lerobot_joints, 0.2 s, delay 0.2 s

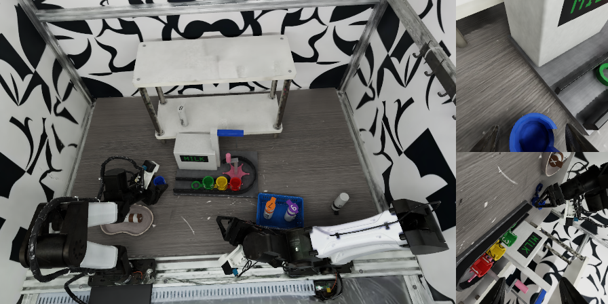R joints 90 55 23 -1 39 -95, 101 -23 158, 62 66 -43, -8 59 80, 56. L joints -1 83 15 25 31 24, 296 217 39, 63 -51 -59, -62 -78 1, 65. Camera -144 -34 933, 53 -1 -85, -5 -100 -2
{"right_j1.pos": 90.4, "right_j2.pos": 55.1, "right_j3.pos": 22.8, "right_j4.pos": -0.8, "right_j5.pos": 39.4, "right_j6.pos": -95.4, "right_grip.pos": 58, "left_j1.pos": -1.0, "left_j2.pos": 82.9, "left_j3.pos": 14.9, "left_j4.pos": 25.4, "left_j5.pos": 30.6, "left_j6.pos": 24.4, "left_grip.pos": 68}

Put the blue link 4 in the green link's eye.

{"right_j1.pos": 90.4, "right_j2.pos": 55.1, "right_j3.pos": 22.8, "right_j4.pos": -0.8, "right_j5.pos": 39.4, "right_j6.pos": -95.4, "right_grip.pos": 58, "left_j1.pos": -0.8, "left_j2.pos": 82.7, "left_j3.pos": 15.3, "left_j4.pos": 24.7, "left_j5.pos": 31.1, "left_j6.pos": 24.9, "left_grip.pos": 29}
